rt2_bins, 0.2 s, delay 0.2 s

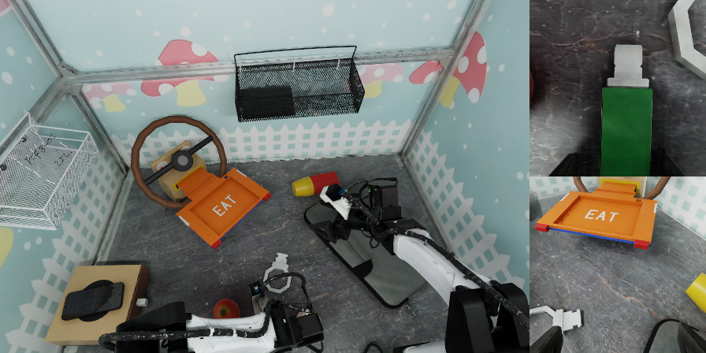R 367 -145 182, 43 79 -42, 88 -48 0, 80. L 136 19 16, 39 13 -91, 32 -95 0, 56. Camera -50 1 861, 64 0 -77, -4 -100 -3

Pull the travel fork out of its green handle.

0 128 128 128 128 128 128 32 128 128 128 128 128 128 100
